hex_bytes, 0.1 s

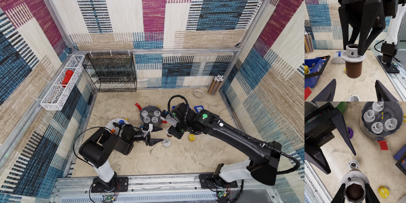R 96 666 337, -40 87 27, 56 0 83, 30. L 39 713 333, 100 -5 3, 3 -1 -100, 63. Camera 882, -1 78 63, 100 1 0

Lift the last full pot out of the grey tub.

8007FA8017FD7F6801D658007FF7FB8008008004ED
